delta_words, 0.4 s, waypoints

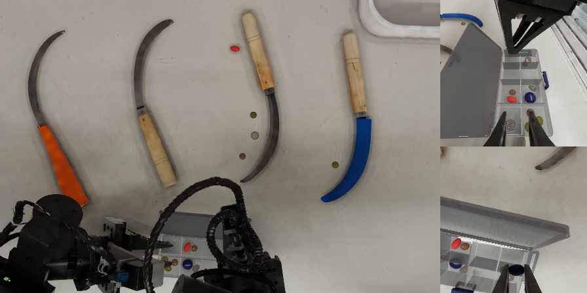R 49 633 -124, -4 96 29, 98 -1 18, 15. L -64 643 -121, 88 47 -6, -8 3 -100, 24. Camera 676, 3 100 7, 100 -4 0

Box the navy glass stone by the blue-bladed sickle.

R up 1 tipaway 0 open 13 L left 1 down 2 near 1 tipleft 1 open 1
